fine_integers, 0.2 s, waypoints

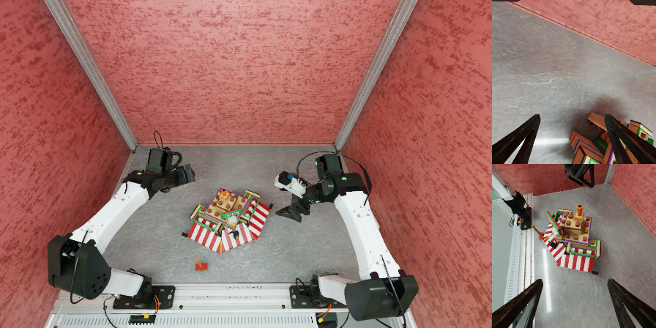R 238 -163 263, 18 74 -64, 97 -24 -1, 91. L 382 203 195, 63 -16 -76, 14 -94 31, 92. Camera -122 -36 893, 63 -1 -77, -1 -100 1
23793,-16284,26265,-19344,-15106,-8937,9144,38186,20324,19457,27112,3434,9312,9206

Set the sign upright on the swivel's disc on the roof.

23761,-16541,25904,-19654,-15090,-8742,9258,38185,20325,19444,27130,3425,9287,9255
